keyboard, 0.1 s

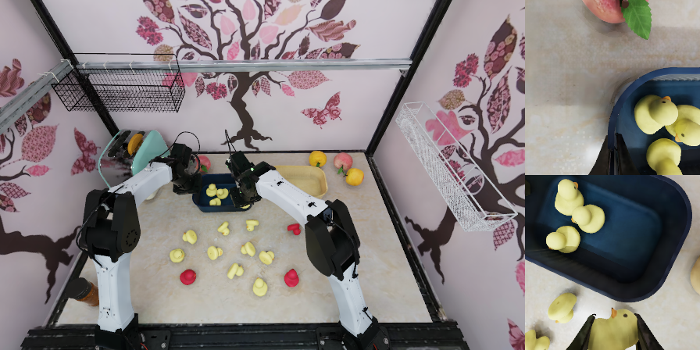R -70 688 472, -22 92 33, 90 6 44, 37. L -268 745 561, 10 93 34, 99 -12 4, 6. Camera 796, 0 76 65, 100 0 0

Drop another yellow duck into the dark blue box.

R> a5 f2 w4 x37 L> x6
